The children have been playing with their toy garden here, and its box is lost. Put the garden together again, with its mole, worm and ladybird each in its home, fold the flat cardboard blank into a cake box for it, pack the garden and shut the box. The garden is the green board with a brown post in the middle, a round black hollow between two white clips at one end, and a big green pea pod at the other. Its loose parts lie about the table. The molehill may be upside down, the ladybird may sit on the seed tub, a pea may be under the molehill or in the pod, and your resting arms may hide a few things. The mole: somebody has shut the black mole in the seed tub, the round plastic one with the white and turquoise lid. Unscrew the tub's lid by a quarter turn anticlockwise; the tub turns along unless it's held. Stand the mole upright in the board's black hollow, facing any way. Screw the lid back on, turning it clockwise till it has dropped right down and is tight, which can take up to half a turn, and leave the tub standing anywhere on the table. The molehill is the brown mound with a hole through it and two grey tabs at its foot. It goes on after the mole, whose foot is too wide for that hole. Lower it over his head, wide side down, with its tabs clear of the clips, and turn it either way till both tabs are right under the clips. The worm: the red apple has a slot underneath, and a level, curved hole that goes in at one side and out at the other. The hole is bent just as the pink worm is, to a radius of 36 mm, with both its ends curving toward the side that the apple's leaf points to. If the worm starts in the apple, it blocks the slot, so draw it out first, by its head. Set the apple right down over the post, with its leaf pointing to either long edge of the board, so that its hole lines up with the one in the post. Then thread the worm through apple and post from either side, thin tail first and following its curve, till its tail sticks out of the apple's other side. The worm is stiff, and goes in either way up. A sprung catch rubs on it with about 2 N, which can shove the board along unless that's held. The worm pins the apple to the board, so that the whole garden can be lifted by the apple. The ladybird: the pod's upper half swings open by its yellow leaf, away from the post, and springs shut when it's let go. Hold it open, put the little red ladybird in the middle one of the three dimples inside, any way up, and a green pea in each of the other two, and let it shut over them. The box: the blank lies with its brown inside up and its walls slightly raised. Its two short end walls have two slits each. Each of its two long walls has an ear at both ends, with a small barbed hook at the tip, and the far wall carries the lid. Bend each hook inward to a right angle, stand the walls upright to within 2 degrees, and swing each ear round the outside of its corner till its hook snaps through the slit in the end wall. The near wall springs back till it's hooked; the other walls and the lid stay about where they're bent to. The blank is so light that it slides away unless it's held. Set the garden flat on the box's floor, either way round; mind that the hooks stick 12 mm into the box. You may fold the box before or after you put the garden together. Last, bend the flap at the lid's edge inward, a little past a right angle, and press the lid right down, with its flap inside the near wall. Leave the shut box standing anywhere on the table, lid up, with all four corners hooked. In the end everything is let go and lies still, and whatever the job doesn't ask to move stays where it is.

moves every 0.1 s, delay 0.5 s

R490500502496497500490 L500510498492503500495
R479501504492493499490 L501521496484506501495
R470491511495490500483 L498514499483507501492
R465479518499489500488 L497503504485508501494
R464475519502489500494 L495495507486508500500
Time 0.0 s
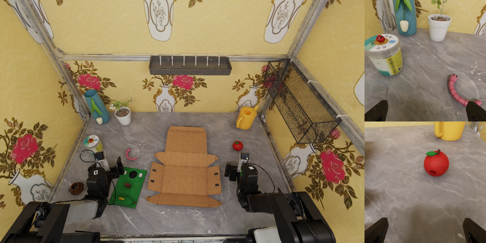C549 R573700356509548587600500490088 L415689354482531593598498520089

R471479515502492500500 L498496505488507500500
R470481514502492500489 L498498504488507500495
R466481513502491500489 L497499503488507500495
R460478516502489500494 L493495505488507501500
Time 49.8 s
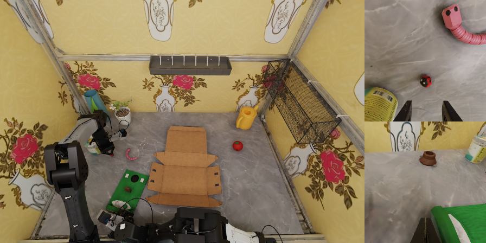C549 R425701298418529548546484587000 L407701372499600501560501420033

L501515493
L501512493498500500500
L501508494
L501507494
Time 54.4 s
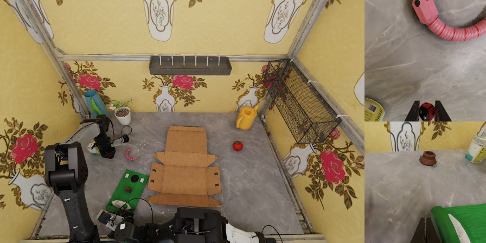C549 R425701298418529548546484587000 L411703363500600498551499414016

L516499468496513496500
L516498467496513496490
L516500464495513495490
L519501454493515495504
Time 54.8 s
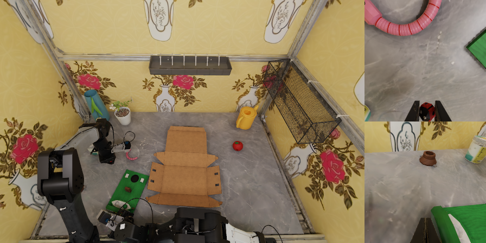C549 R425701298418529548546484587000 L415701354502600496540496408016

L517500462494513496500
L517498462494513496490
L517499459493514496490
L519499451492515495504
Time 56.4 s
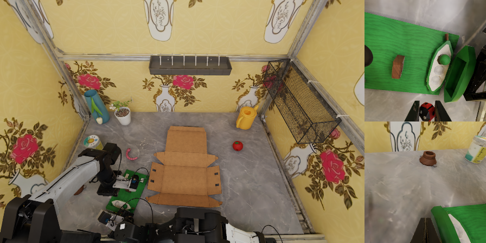C549 R425701298418529548546484587000 L433695313506599485492486401016

L503513494497502498500
L503513494496502498500
L503512493496502499490
L502511493495501499490
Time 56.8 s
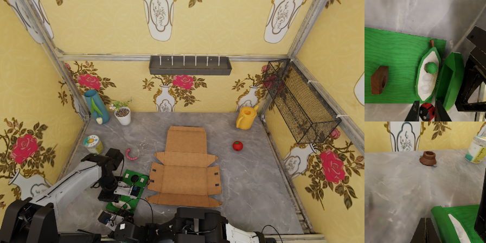C549 R425701298418529548546484587000 L434697310506599484488485402016

L502511492495501499504
L501511491494501499500
L501510491494501499490
L501509492494501499490
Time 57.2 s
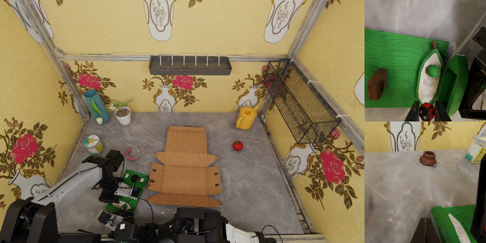C549 R425701298418529548546484587000 L435699310507599485487486402016

L501509492494501499504
L501509492494501499500
L501508492495501499500
L501506493496501499490
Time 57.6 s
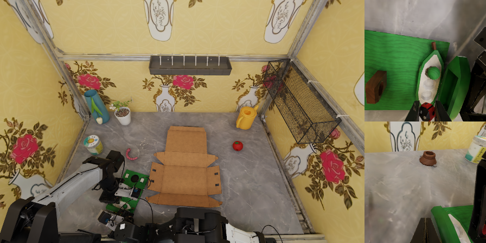C549 R425701298418529548546484587000 L435700310507599485487486402016

L501503496
L501502499499500500504
hold
hold
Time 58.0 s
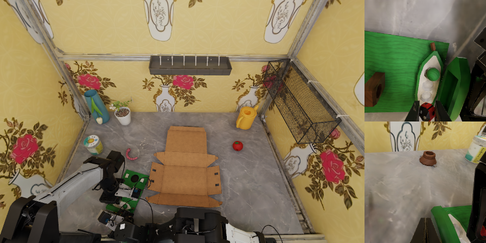C549 R425701298418529548546484587000 L435701309507598482486483402016

L500500499500500500490
hold
L500502501500500500504
L501504503501500500500
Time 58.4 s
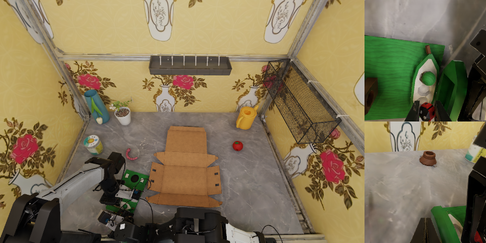C549 R425701298418529548546484587000 L435702308507598481486482403016

L501507502
L502509501501500500490
L502510500
L502510501501501500504
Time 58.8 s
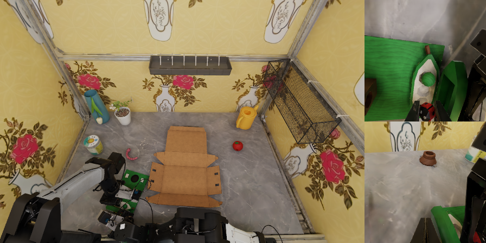C549 R425701298418529548546484587000 L435702308507598480486481403016

L501509501
L500507501500500500500
L500504501500500500490
L500503500
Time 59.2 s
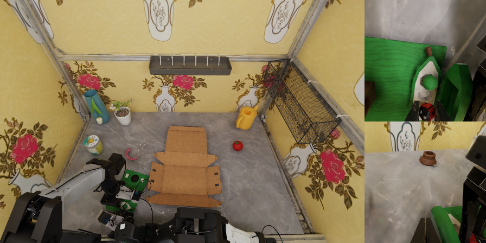C549 R425701298418529548546484587000 L435705308507598481485482403016

L500502500500500500504
L500502501
L500502501500500500514
L500502501500500500507
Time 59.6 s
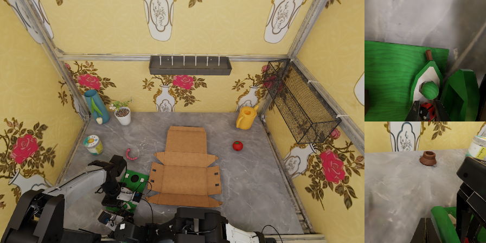C549 R425701298418529548546484587000 L435707307507598480485482403016

L500503501
L500503501
L500503500
L500503500
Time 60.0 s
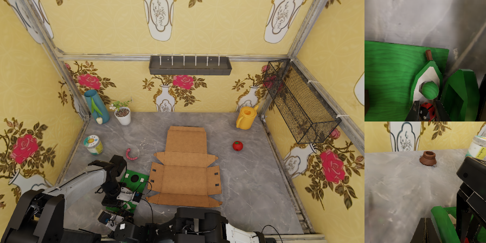C549 R425701298418529548546484587000 L435707307507598480485481403019

L500503500
L498494499499500501500
L497485499498500501500
L496474502
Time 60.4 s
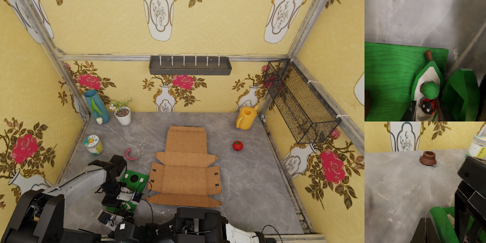C549 R425701298418529548546484587000 L436707307508598480485482403023

L496463506
L497468507500500500500
L497477503501500501500
L496486497
L497488498
L497489500
L498489501
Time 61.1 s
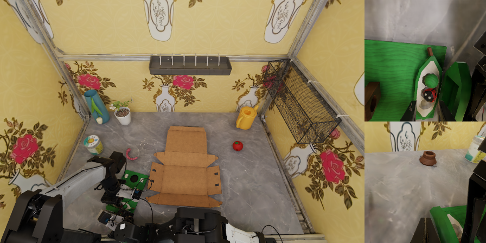C549 R425701298418529548546484587000 L436700310508598480484482403023

L498489501
L498489501
L498491502
L498494501
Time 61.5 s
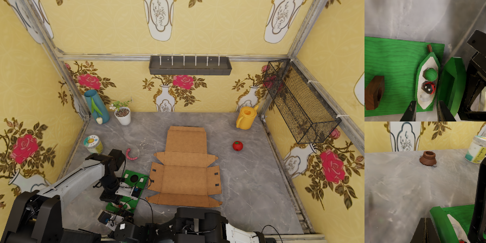C549 R425701298418529548546484587000 L435700309507597479485480403023

L497498500
L498500500
hold
hold
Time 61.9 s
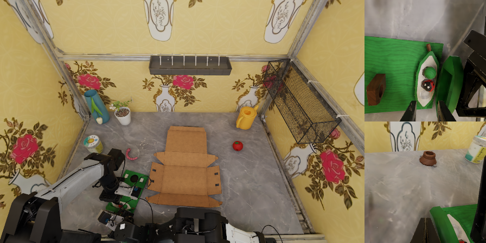C549 R425701298418529548546484587000 L436697310508598480485482403023

hold
hold
L494498507501494501507
L488495513501488502507
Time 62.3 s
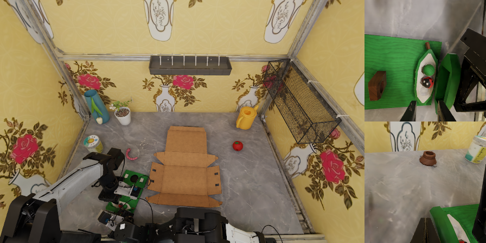C549 R425701298418529548546484587000 L435697309507598480485481403023

L478493521503481503512
L472494525503476503508
L467497525502474504512
L465499524501473504508
L464500523501474504512
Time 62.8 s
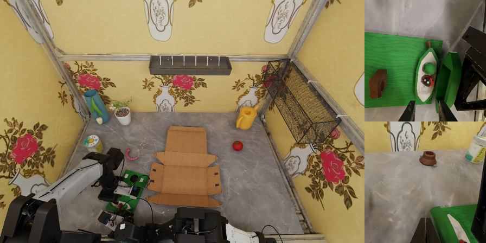C549 R425701298418529548546484587000 L433696311507598482488483402029

L462501522502474504508
L474503516501481503500
L472504515502481504508
L468504515502480504508
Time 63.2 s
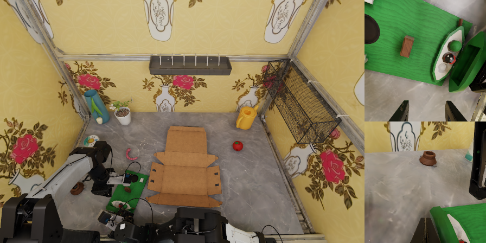C549 R425701298418529548546484587000 L423693319508599488514487402044

L472504514502482503505
L466505514502481503500
L464505512502480503500
L467506511502482503500
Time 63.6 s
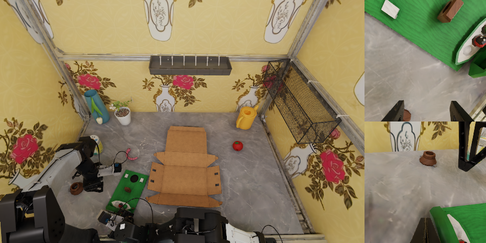C549 R425701298418529548546484587000 L413692324507599492536490407055

L463506509502481504500
L464507508502481504500
L464507508502482503500
L467508506502483503500
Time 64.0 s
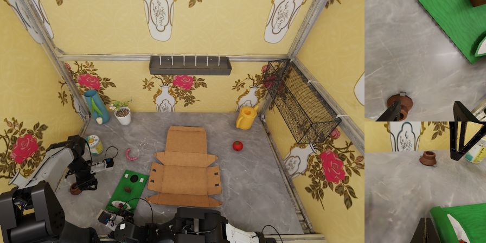C549 R425701298418529548546484587000 L402692326505600495554493416059

L473508505502486503500
L478508504502489503500
L481508504502490502500
L483508505502492502500
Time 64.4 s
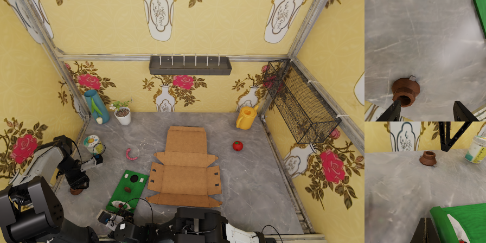C549 R425701298418529548546484587000 L390693327503600497569496428059

L485507505501493502500
L486507506501493502500
L487506505501493502500
L488507505501494501500
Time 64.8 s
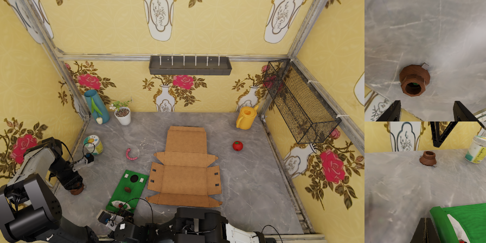C549 R425701298418529548546484587000 L384693326501600498577498436059

L490506504501494501500
L491506504501494501500
L493506504501495501500
L494506504501496501500
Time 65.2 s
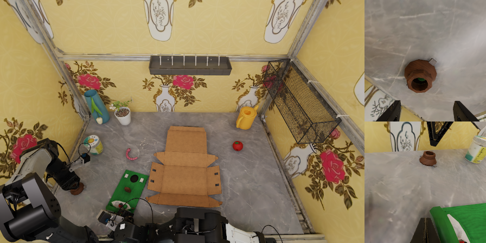C549 R425701298418529548546484587000 L380694326500600499580500440059

L495506505500497501500
L496506504
L496506504
L497506504
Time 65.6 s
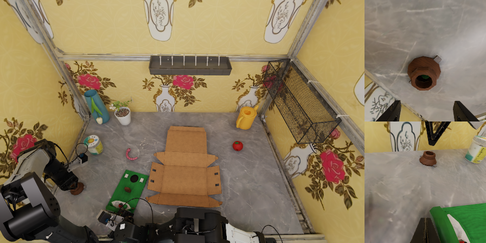C549 R425701298418529548546484587000 L378694326499600499582500443059

L497505504
L498503503
L499501502
hold
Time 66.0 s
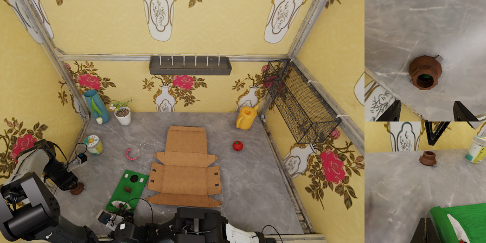C549 R425701298418529548546484587000 L378695326499600499583500444059

hold
hold
hold
L499507501501501500500
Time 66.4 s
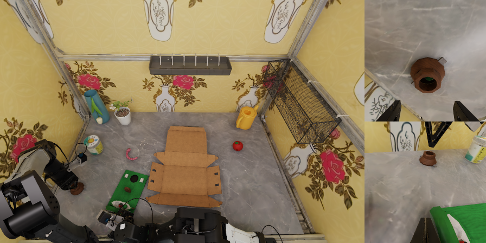C549 R425701298418529548546484587000 L377696327499600499584501446059

L498515503502501501500
L499515502
L501518498
L502518497
L503518496
L503517496
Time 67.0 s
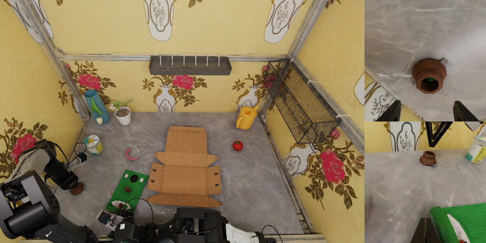C549 R425701298418529548546484587000 L376696328497600501584503446059

L503513496
L503512496499501498500
L503513495
L504512495498501498500
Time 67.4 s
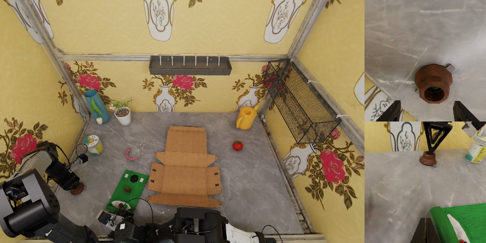C549 R425701298418529548546484587000 L376701328497600502584504446059

L505511494498501498500
L505510493498501498500
L505509493498501498500
L505508493498501498500
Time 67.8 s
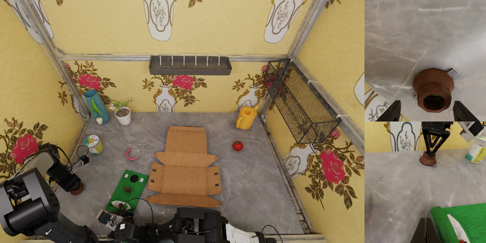C549 R425701298418529548546484587000 L376703328497600502584504446059

L504507493
L504506494
L505506493498501498500
L504504495
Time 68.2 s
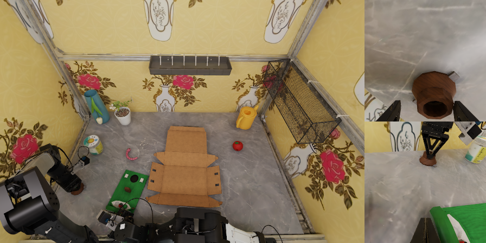C549 R425701298418529548546484587000 L376705328497600501584503446059

L502502497
L501501498
hold
hold
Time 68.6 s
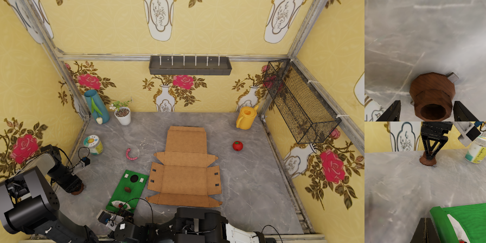C549 R425701298418529548546484587000 L377706327498600500584502446059

hold
hold
L501500500500500499470
L501500500500500499470
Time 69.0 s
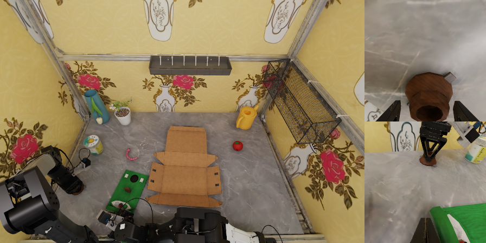C549 R425701298418529548546484587000 L377707327498600500584501445059

L501500500500500499484
L500501501500500500491
L500501501500500500491
L500501501500500500491
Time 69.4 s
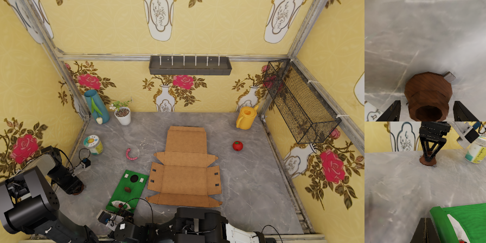C549 R425701298418529548546484587000 L377707326498600500584501445046

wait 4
L502497499499500499490
L503492496
L503486496
L503479496
L501476500
L497475505502500502490
L497480496503501502490
L499485483503503502490
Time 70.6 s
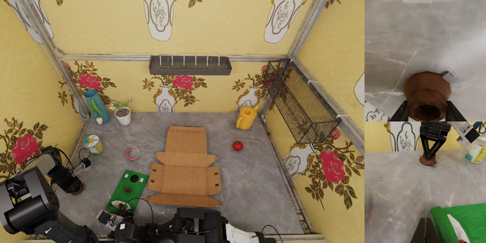C549 R425701298418529548546484587000 L378706326499600499584500445039

L502487468502503502490
L504488459502503502490
L503489467502503502490
L502490467502503502490
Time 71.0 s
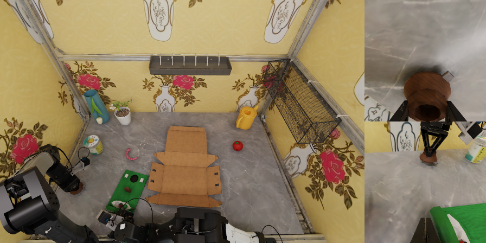C549 R425701298418529548546484587000 L378703326500600498584498445039

L503491464501504501490
L503492468501503501490
L501497474502502503490
L499503480503500504490
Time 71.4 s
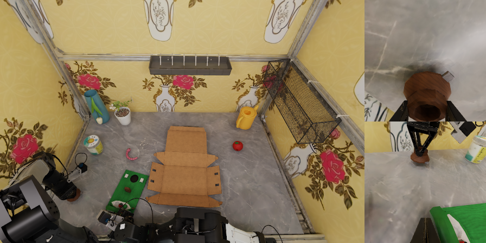C549 R425701298418529548546484587000 L379702315500600498583498445039

L499508484503500504490
L498509490503499504490
L498505497502501503490
L498502499502501503490
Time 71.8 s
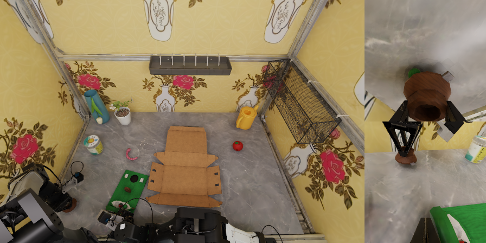C549 R425701298418529548546484587000 L379702305501600498583498444039

L499501499
L500501498
L500501498
L500501498
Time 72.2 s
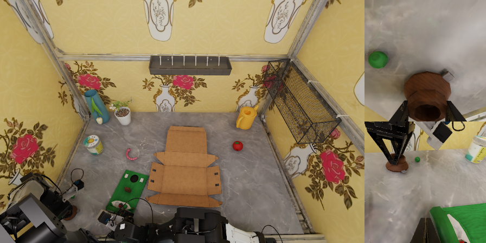C549 R425701298418529548546484587000 L380706300501600498584498446039

L499501498500500501523
L499501498500500501523
L499500499500500501516
L499497499
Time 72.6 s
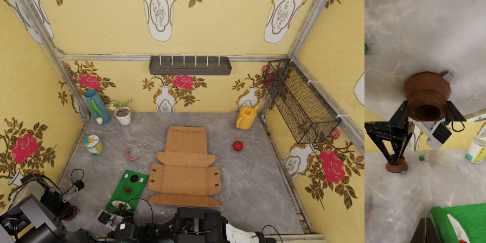C549 R425701298418529548546484587000 L380706300500600499584499445039

L499497500
L499497500
L499497500
L499497500
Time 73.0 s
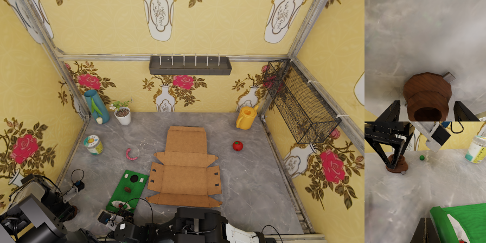C549 R425701298418529548546484587000 L380708299500600499584499446061

L502493497499500500500
L505489495498500498500
L505482495
L502477497
